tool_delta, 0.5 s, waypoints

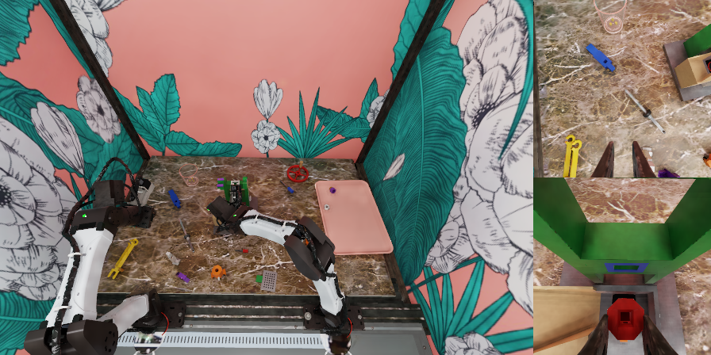R -106 810 483, -4 70 71, 100 0 5, 30. L -381 688 395, 10 82 56, 98 1 -18, 18. Camera 910, 1 78 63, 100 -2 0

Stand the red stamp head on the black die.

R494501507500500500470 L500500500499500500499
